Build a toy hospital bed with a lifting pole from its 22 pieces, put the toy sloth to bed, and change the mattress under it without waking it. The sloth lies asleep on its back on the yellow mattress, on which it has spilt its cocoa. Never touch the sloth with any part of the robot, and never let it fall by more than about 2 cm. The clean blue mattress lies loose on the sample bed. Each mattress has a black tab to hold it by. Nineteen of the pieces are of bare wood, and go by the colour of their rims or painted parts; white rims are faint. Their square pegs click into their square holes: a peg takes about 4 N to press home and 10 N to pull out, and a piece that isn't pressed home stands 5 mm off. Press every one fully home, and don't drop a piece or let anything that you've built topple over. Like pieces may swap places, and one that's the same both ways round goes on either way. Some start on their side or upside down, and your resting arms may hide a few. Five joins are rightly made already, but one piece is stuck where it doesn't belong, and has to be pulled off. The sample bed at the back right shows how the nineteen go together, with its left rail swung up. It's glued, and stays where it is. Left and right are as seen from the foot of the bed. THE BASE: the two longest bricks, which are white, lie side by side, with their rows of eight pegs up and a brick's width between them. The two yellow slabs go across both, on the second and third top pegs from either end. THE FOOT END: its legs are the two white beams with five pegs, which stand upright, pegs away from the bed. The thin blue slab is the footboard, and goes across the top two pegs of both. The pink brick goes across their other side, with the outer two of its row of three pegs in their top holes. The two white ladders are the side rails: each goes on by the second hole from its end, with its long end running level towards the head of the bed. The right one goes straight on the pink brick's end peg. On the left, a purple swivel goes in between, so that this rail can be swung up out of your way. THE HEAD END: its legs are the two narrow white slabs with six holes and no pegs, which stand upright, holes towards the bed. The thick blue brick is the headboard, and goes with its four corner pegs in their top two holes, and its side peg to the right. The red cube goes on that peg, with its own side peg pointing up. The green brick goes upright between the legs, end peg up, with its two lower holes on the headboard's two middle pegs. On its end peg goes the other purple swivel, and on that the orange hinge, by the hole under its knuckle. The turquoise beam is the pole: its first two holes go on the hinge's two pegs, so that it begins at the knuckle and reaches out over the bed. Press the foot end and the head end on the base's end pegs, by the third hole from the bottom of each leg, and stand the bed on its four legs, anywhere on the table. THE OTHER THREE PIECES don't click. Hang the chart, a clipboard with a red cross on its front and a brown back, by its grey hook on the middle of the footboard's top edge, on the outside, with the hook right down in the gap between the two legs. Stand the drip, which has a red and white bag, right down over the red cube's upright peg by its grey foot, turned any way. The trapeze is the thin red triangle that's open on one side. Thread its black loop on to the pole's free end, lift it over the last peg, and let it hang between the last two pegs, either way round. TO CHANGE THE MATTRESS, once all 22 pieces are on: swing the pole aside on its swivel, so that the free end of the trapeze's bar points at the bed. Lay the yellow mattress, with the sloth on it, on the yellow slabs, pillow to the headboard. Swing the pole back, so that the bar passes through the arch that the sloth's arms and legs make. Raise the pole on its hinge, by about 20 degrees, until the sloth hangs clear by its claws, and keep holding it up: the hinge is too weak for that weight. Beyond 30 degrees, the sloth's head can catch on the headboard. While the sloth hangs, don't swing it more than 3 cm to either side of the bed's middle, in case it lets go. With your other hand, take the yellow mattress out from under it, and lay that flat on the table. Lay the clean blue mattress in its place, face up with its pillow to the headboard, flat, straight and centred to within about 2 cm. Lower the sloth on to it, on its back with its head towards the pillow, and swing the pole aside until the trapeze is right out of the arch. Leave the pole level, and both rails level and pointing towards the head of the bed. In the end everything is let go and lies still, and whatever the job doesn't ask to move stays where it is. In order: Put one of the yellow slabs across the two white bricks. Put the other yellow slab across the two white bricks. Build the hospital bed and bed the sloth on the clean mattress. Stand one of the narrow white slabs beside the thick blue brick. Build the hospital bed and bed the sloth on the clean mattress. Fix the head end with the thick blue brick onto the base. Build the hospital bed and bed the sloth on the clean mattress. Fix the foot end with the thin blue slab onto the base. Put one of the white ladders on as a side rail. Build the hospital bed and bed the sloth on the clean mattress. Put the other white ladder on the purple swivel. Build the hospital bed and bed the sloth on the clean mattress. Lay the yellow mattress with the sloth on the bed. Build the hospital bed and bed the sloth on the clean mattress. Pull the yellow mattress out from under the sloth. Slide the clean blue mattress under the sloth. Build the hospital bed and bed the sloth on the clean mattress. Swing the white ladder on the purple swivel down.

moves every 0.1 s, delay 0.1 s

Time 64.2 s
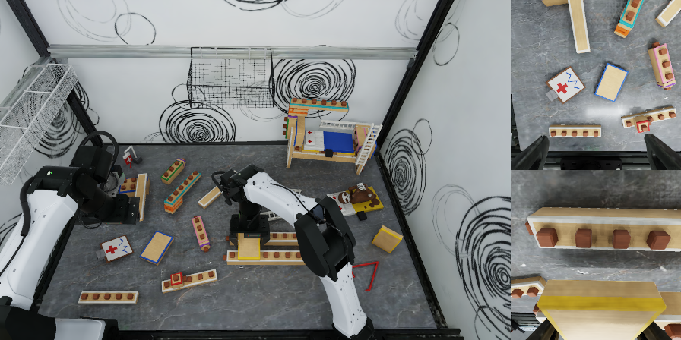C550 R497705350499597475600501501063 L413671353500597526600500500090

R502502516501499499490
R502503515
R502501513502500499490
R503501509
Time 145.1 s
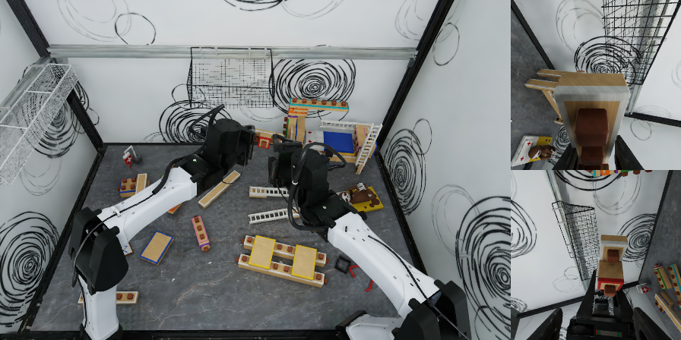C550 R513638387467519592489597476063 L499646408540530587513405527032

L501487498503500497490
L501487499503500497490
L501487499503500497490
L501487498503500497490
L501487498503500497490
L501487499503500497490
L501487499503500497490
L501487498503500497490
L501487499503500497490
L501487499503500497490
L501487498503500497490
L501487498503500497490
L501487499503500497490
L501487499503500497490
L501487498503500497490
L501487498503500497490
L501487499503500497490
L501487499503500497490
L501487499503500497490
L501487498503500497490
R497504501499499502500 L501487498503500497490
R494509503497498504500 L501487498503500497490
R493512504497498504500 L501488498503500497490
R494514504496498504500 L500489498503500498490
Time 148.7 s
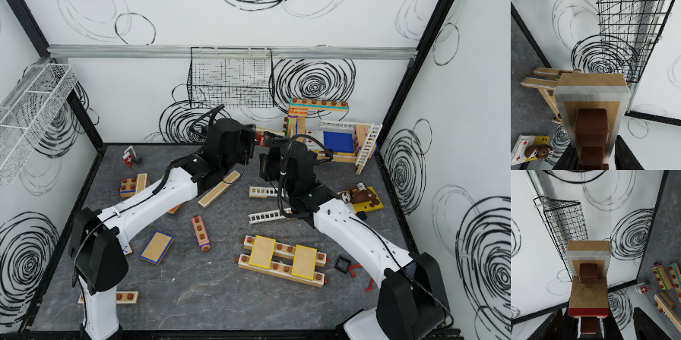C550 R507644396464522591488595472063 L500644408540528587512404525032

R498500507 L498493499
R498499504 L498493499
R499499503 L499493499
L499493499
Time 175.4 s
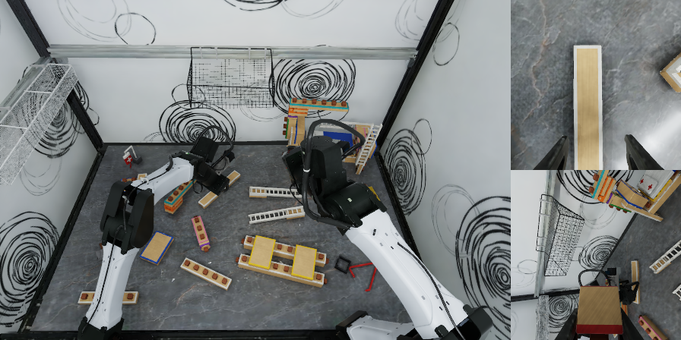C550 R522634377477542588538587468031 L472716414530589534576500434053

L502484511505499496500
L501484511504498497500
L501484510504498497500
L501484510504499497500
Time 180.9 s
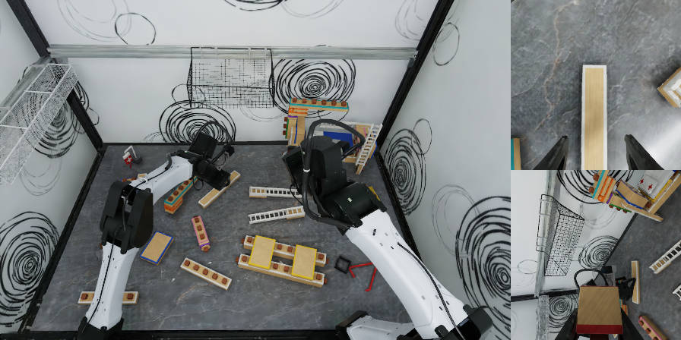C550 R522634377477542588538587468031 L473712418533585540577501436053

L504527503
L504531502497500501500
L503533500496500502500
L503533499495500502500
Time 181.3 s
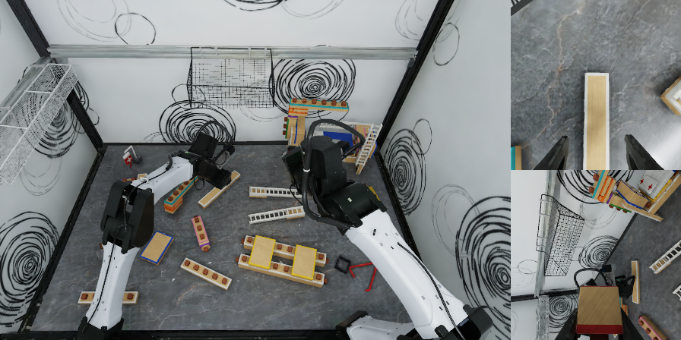C550 R522634377477542588538587468031 L474713420534584542577501436053

L503529499496501502500
L504527500497501501500
L504526500497501501500
L504526500497501501500
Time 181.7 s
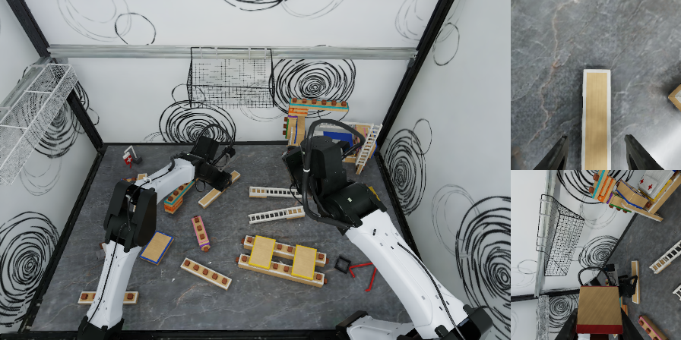C550 R522634377477542588538587468031 L474716420533585541577501436053

L503525499497501502500
L503523498497500502500
L503520498497500502500
L503519498497500502500
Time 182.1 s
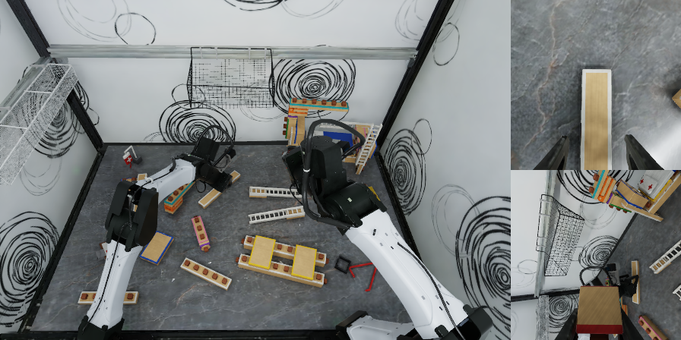C550 R522634377477542588538587468031 L474718420533585541577500436053

L502520498497500502500
L502521498497501502500
L501522497497501502500
L502522497497501502500
L502522497497501502500
L502522496496501502500
L502522496496501502500
L502522496496501502500
L502522496496501502500
L502522496496501502500
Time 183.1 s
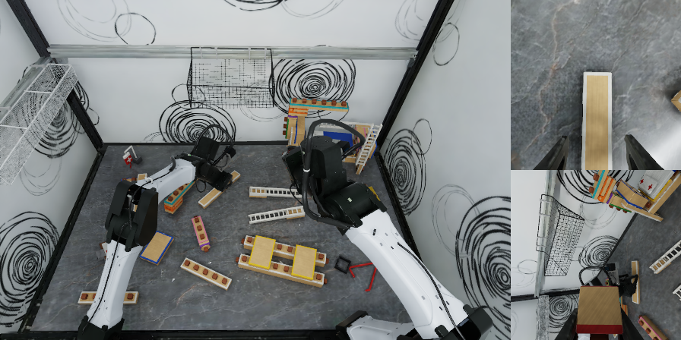C550 R522634377477542588538587468031 L475717421534585541577500436053

L501520496497501502500
L500513496
L500504498
hold
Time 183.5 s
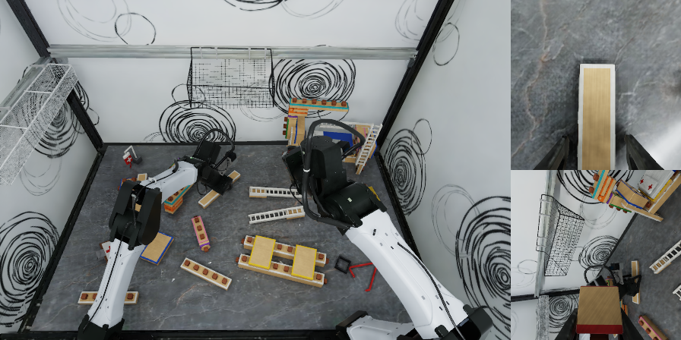C550 R522634377477542588538587468031 L474723420533586539577499436053

hold
L500501499500500500460
L500500499500500500460
L500500499500500501467
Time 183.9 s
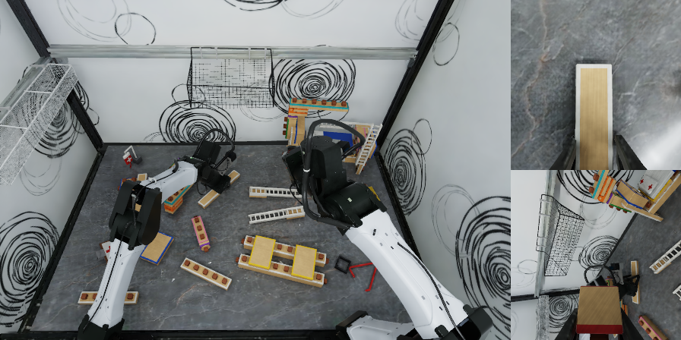C550 R522634377477542588538587468031 L474723420533586539577499436033

L500501499500500501470
L500500499500500501470
L500500499500500501470
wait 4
L499497497499500501490
L498493496498500501490
L498486495497500502490
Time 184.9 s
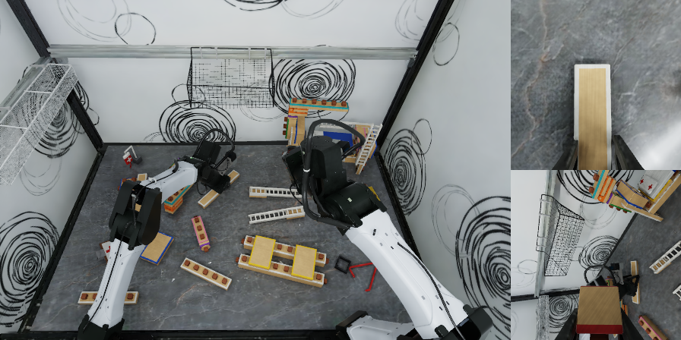C550 R522634377477542588538587468031 L474723420533586538577499436032

L497478494497500502490
L496470493498501503490
L495465490499502504490
L490460479498506508490
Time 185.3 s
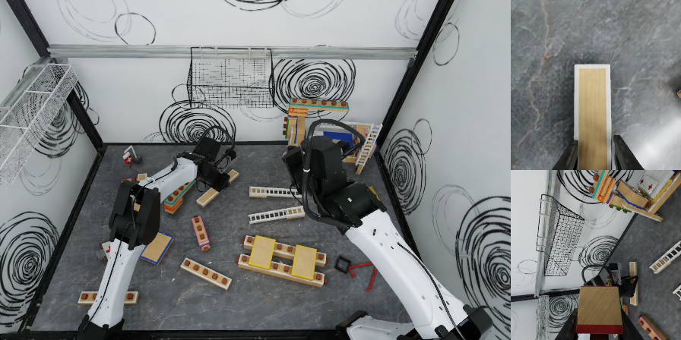C550 R522634377477542588538587468031 L473720419531589535577498436032

L486454470499509511490
L482446461499513513490
L480442455499515514490
L474447447497516516490
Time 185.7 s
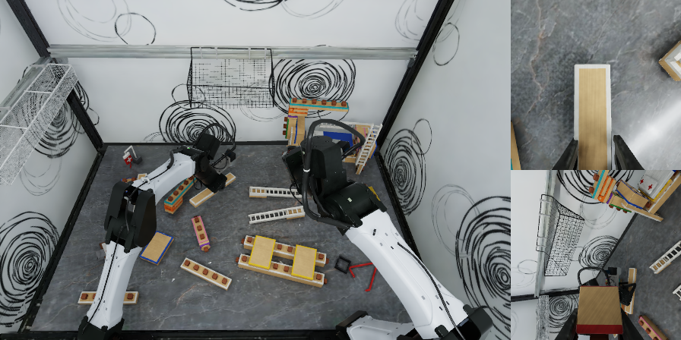C550 R522634377477542588538587468031 L470712411524593529572503430032

L470455441494516518490
L461462444494511517490
L454464451495507514490
L443471470499496508490
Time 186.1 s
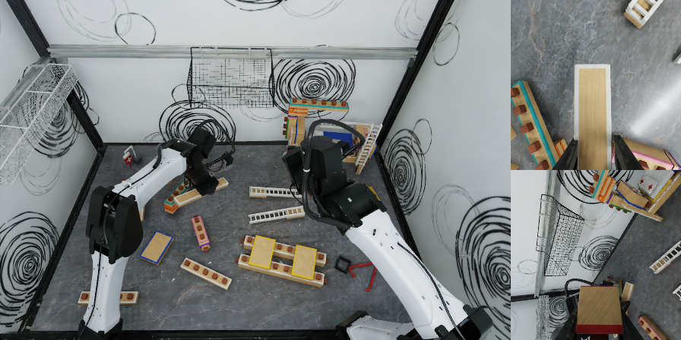C550 R522634377477542588538587468031 L463699396514597522561509421032

L436476489503486503490
L428485509507476498490
L428492522510470495490
L432496528512467492490
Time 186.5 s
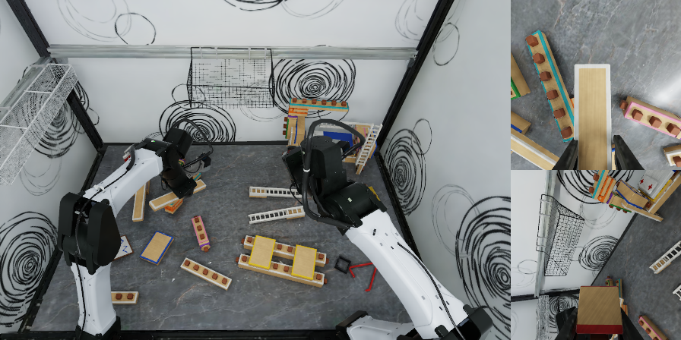C550 R522634377477542588538587468031 L444695393507597523570511430032

L436497530514466490490
L436495530515465490490
L436493529517465489490
L435492525518466489490
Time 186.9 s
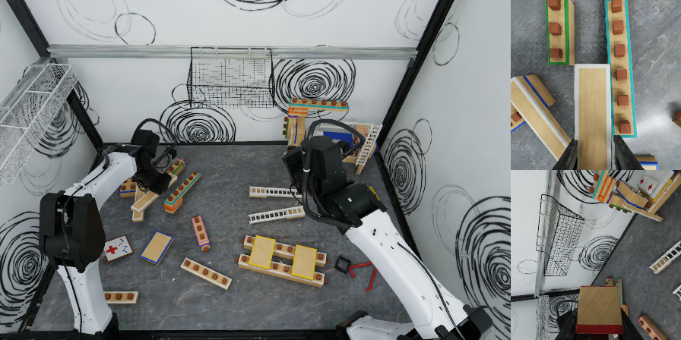C550 R522634377477542588538587468031 L422700400503595531591511459032

L434492521518467489490
L437492515517470490490
L441492512516473491490
L450493507514477493490
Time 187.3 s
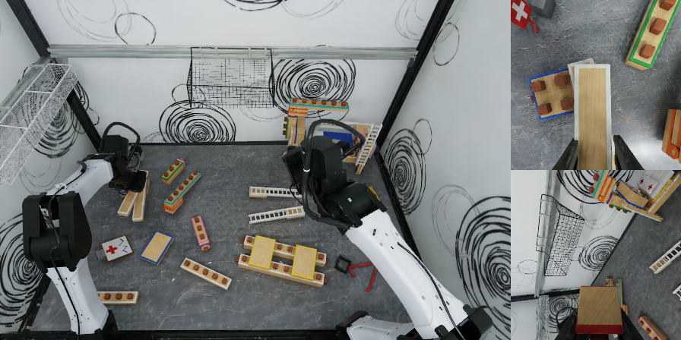C550 R522634377477542588538587468031 L400705404497591541600506493032

L457494504513481494490
L473498503510487496490
L486503501508493498490
L495498503507497499490
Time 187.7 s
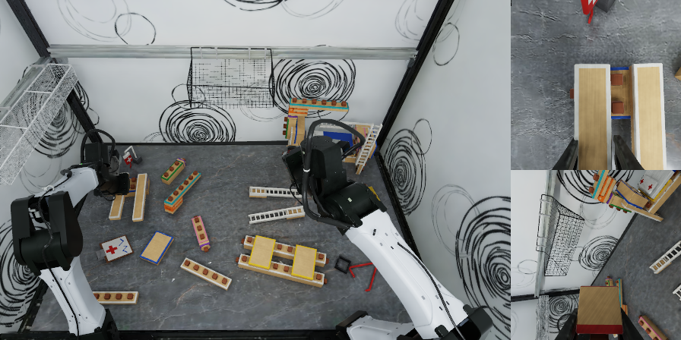C550 R522634377477542588538587468031 L387709404493589545599502512032

L498494503506498499490
L499490504505499499490
L499490503505499499490
L499490502504499499490
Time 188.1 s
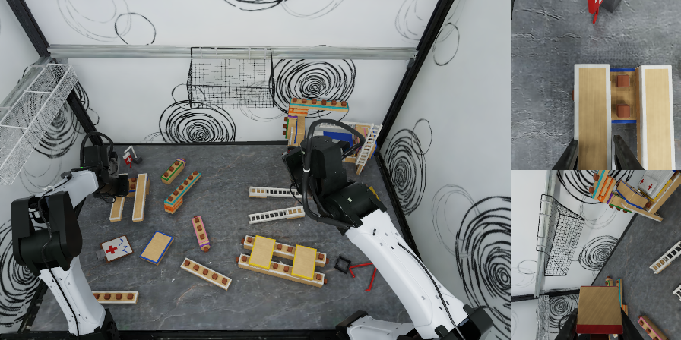C550 R522634377477542588538587468031 L386711404493588547599501513032

L499491501504499499490
L500491501504499499490
L500491501503499499490
L500491501503499500490
L500491500503499500490
L499491500503499500490
L498491500503499500490
L498491500503499500490
L498491500503499500490
L498491500503499500490
L499491500503499500490
L499492500503499500490
L500491500503499500490
L500491500503499500490
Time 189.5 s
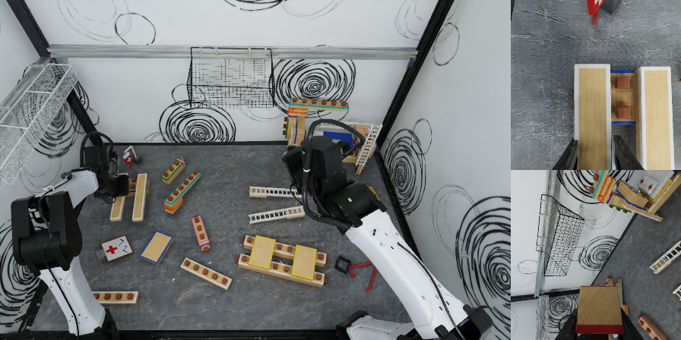C550 R522634377477542588538587468031 L386711404493588548599501513032

L500491501503499500490
L499490501
L499490501
L499490501
L499490501
L499490501
L499491500
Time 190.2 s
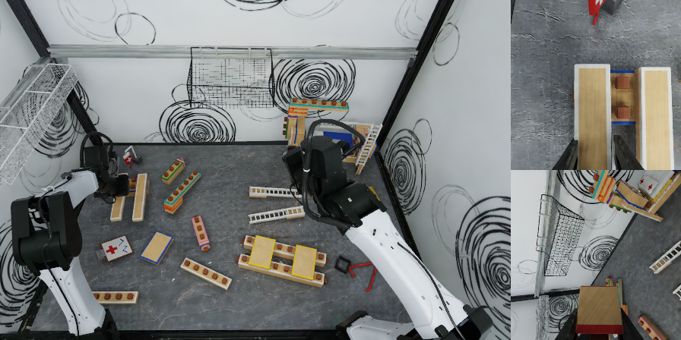C550 R522634377477542588538587468031 L386710405493587548599501514032

L500494500
hold
L500505500500501500490
L500508500
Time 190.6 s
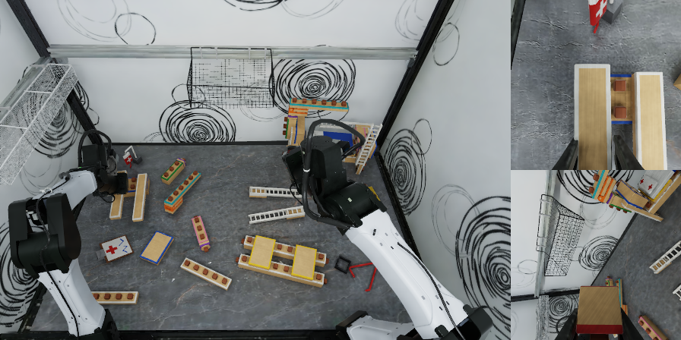C550 R522634377477542588538587468031 L386708405492586550599501514032

L500509500
L500508500
L500509499
L500509499
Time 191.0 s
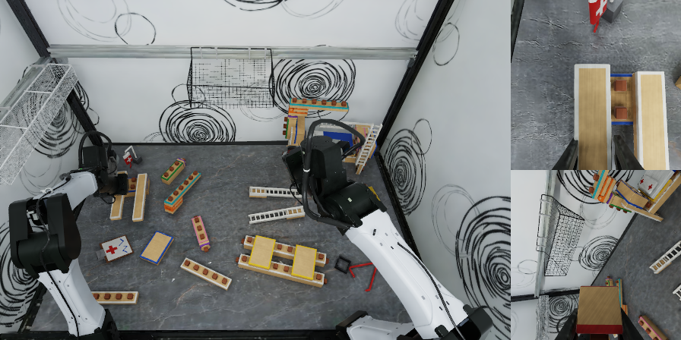C550 R522634377477542588538587468031 L386709405492586551599501514032

L500508499
L500507500
L500506500
L500507499
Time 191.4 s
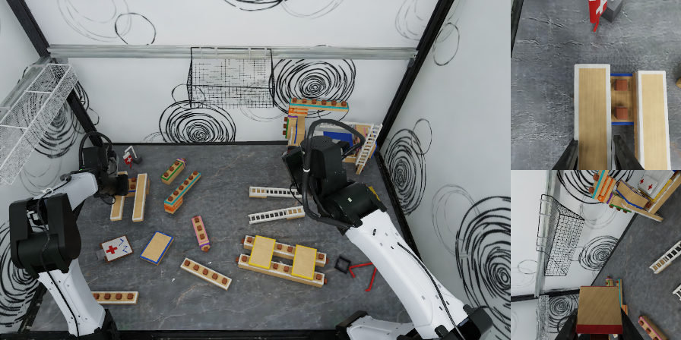C550 R522634377477542588538587468031 L386709405492586551599501514032

L500507499
L500507499
L500506499
L500507499
L500507499
L500507499
L500507499
L500507499
L500506499
L500506499
L500506499
L500506499
L500506499
L500506499
L500506499
L500506499
L500506499
L499505499
L499504499
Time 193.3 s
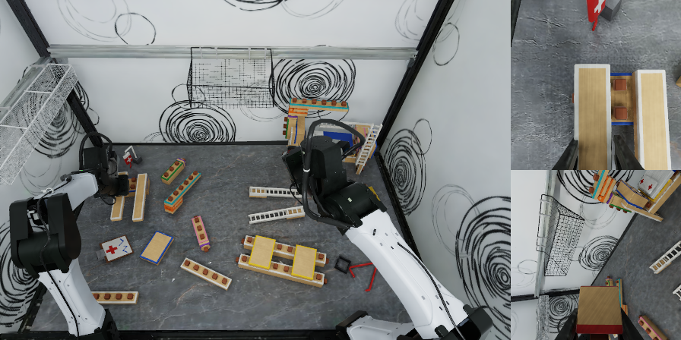C550 R522634377477542588538587468031 L387710405493586551599500514032

L499502500
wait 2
L499502499498501499490
L499501499497501499490
L499502499
L499500501
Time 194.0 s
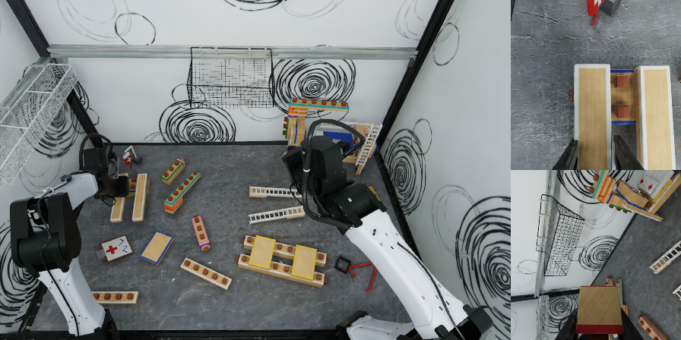C550 R522634377477542588538587468031 L386711404494587549599500513032

L500498503
L500498503
L500499502
L500499502
L500499502
L500499502
L500499502
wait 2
